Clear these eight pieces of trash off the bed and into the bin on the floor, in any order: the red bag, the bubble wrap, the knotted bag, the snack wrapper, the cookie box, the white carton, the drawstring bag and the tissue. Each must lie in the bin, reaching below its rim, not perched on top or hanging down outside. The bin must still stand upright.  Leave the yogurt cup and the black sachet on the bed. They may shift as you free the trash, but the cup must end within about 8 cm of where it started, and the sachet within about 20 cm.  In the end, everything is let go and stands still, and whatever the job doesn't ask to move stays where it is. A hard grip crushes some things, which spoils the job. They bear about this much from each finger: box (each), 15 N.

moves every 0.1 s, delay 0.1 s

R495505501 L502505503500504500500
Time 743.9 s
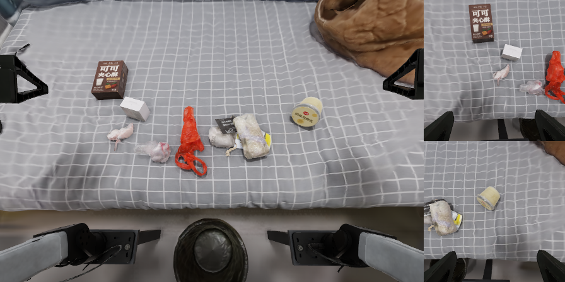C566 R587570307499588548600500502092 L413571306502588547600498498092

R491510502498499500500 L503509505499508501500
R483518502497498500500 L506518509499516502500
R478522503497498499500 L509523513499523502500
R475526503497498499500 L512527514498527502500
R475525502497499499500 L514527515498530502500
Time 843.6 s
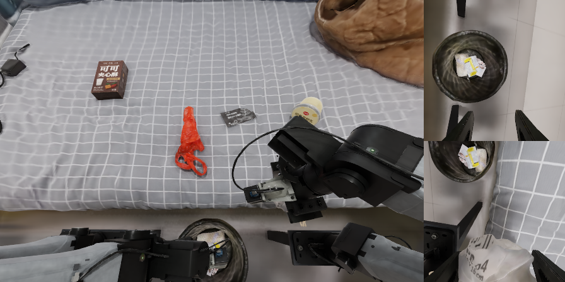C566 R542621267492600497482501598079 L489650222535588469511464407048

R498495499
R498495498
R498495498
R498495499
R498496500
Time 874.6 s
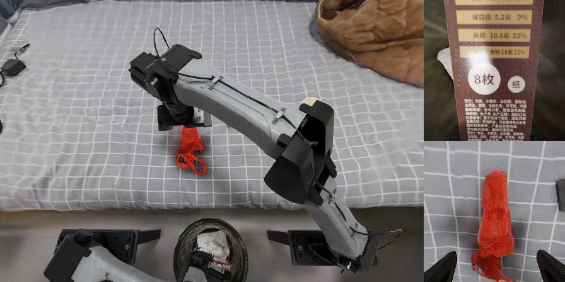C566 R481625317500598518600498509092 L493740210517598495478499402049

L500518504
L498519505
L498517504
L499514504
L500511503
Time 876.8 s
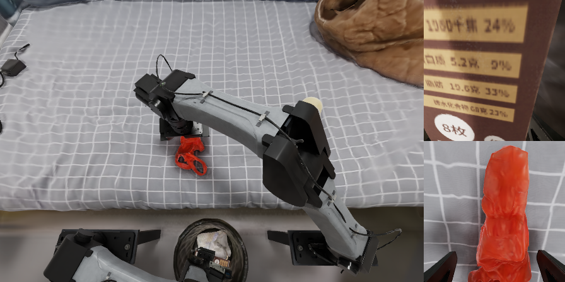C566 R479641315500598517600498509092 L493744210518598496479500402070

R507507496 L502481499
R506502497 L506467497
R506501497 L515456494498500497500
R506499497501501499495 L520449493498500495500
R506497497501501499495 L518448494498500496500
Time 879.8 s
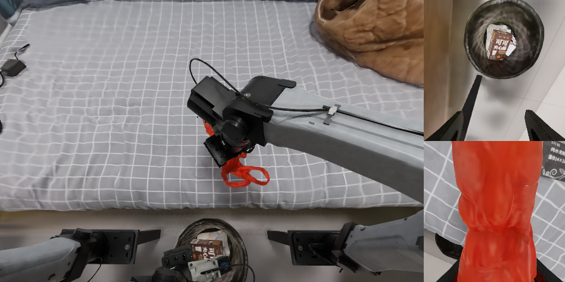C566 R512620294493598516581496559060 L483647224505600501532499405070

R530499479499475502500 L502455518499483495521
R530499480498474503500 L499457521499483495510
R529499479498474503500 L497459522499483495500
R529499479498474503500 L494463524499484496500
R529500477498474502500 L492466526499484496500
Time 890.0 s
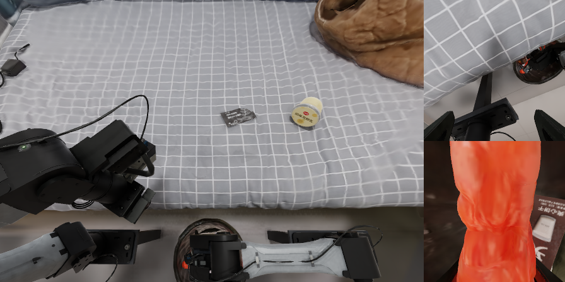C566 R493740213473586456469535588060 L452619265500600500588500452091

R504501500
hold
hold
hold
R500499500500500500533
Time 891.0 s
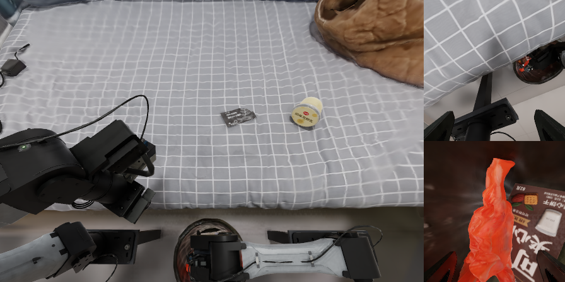C566 R497740213475587457470536588092 L452619265500600500588500452091

R487453499
R476436499500500506500
R471426499500500507500
R474425499500499506500
R481427499499499505500
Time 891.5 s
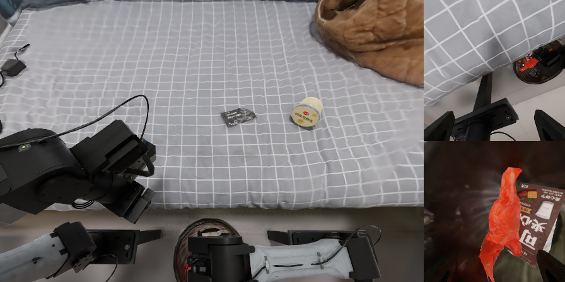C566 R497720213477587457471536589092 L452619265500600500588500452091

R484429499499499505500
R485429499500499505500
R485428499500499505500
R483429499499500506500
R483432499499499506500
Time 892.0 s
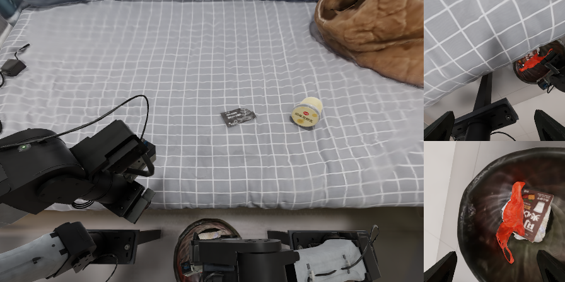C566 R497694213478587457471536589092 L452619265500600500588500452091

R487453499499499505500
R488472499499499505500
R493487499500499504500
R496491500
R495490499
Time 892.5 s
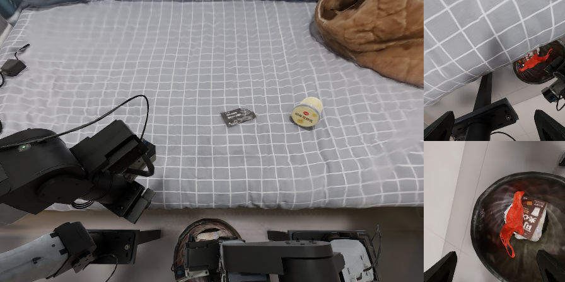C566 R496685213476587457470536589092 L452619265500600500588500452091

R493489499499499503500
R493490499500500503500
R494492499
R497496500
hold
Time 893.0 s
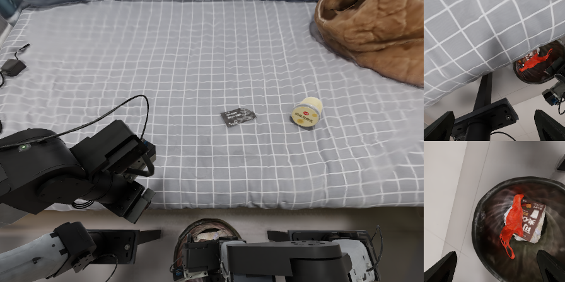C566 R494682213474586457469535588092 L452619265500600500588500452091

hold
hold
hold
hold
hold
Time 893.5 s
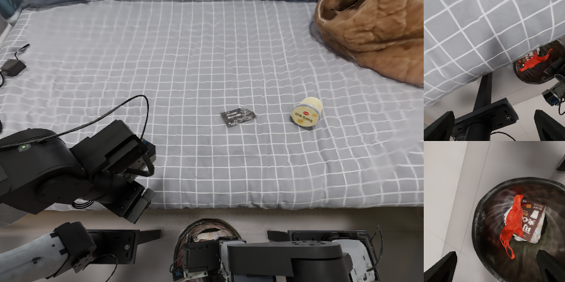C566 R494682213474586457469535588092 L452619265500600500588500452091

hold
hold
hold
hold
hold
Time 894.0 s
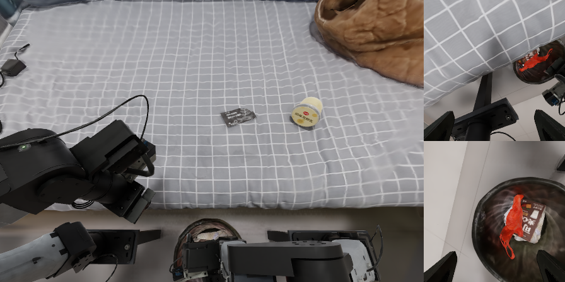C566 R494682213474586457469535588092 L452619265500600500588500452091

hold
hold
hold
hold
hold
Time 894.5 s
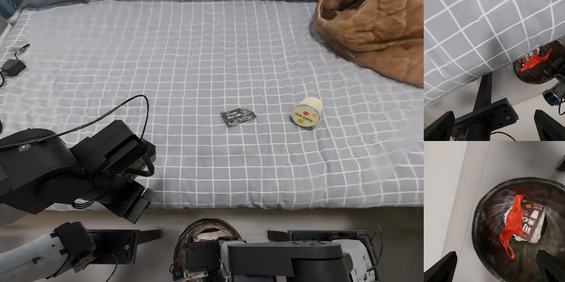C566 R494682213474586457469535588092 L452619265500600500588500452091

done
